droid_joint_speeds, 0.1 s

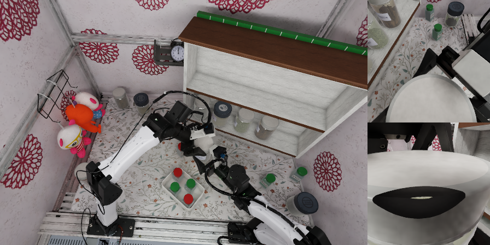R joints 36 60 23 32 -5 1, 279 -81 230, 75 66 -8, 66 -75 0, 93. L joints -41 109 114 -60 35 38, 281 -72 286, -2 -75 -67, -100 2 1, 80. Camera -91 -3 982, 57 2 -82, 5 -100 1

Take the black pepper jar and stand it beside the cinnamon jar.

[0.00, -0.01, 0.00, -0.01, 0.04, 0.00, 0.03, 0.00, 0.00, 0.00, 0.00, 0.00, 0.00, 0.29]
